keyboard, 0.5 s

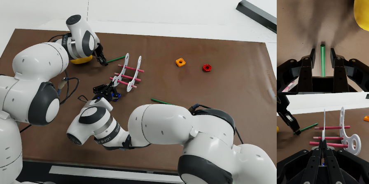R -121 835 507, 31 31 90, 95 -1 -32, 4. L -183 914 706, 24 96 10, -37 0 93, 34. Camera 929, 1 87 48, 100 -1 0

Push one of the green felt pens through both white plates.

R> x4 L> r1 x33
